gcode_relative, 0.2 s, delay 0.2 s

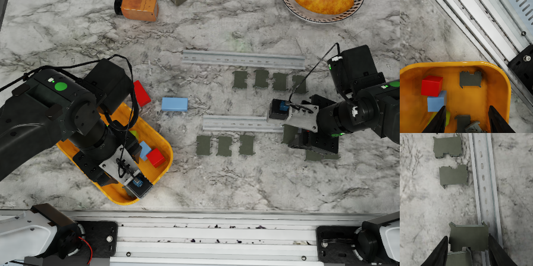R 216 -164 51, 5 46 -89, 99 -14 -2, 46. L 130 176 92, -22 -16 -96, -74 67 6, 50. Camera 7 -6 712, 30 6 -95, 2 -100 -5

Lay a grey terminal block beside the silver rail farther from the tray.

T1 G91 G1 X-2.1 Y-0.5 Z-6.2 A-1.0 B-0.5 C1.2 S35.7
T2 G91 G1 X-0.4 Y0.0 Z0.1 A0.0 B0.0 C0.0 S50.3
